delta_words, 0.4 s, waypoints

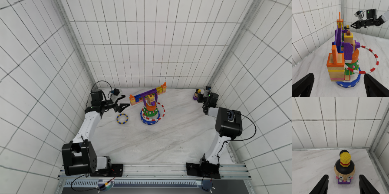R 482 756 679, 5 29 96, 100 1 -6, 46. L -128 605 483, 85 25 47, 48 3 -88, 73. Camera 893, 0 76 65, 100 0 0

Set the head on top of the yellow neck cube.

R right 8 down 9 away 15 tipaway 2 open 1 L right 0 tipaway 0 open 1
